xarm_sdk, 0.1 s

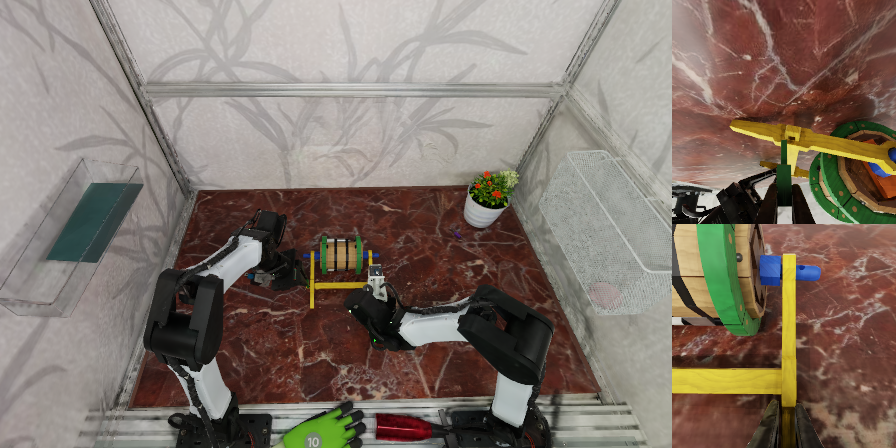R 322 -45 28, 81 0 -59, 1 -100 1, 10. L 337 142 77, 9 -51 -85, 99 -1 11, 9. Camera -124 66 885, 63 -1 -78, -1 -100 1
right.set_servo_cartesian([322.5, -45.2, 28.2, 178.6, -53.8, 1.9])
right.set_gripper_position(96)
left.set_servo_cartesian([337.1, 142.2, 76.7, 172.7, 30.6, 85.4])
left.set_gripper_position(86)

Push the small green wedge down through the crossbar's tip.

right.set_gripper_position(25)
left.set_servo_cartesian([340.2, 141.4, 77.5, 171.7, 30.6, 84.7])
left.set_gripper_position(21)
